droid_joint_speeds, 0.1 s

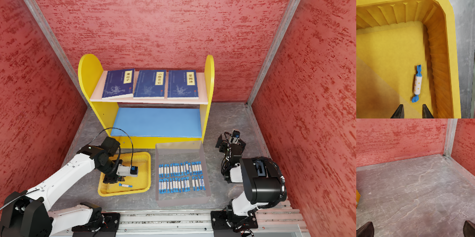R joints -1 91 15 62 11 6, 372 -344 115, 95 -21 -23, -23 -97 -5, 93. L joints -19 70 46 -63 15 73, 168 202 97, -4 -26 -96, -100 4 3, 20. Camera -118 -62 887, 63 0 -77, -1 -100 -1

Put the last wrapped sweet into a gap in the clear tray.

[0.00, 0.00, 0.00, 0.00, 0.00, 0.00, 0.00, 0.13, 0.05, -0.14, 0.13, 0.01, 0.25, 0.78]
